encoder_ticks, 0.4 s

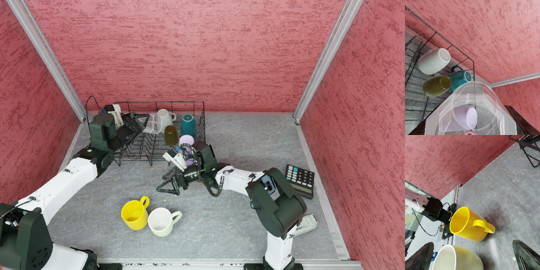R joints 37 106 61 13 -60 12, 266 77 146, -19 94 -27, 77 -3 -64, 98. L joints -14 84 62 5 12 -55, 451 155 267, 85 -43 -30, -1 -59 81, 69. Camera -107 -58 879, 63 -1 -78, 0 -100 1
2468,3252,2737,2196,1364,2185,98,1886,3003,2756,2104,2187,1427,69

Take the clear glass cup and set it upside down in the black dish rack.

2562,3172,2758,1935,1530,1951,99,1898,3155,3020,1777,2135,1622,28
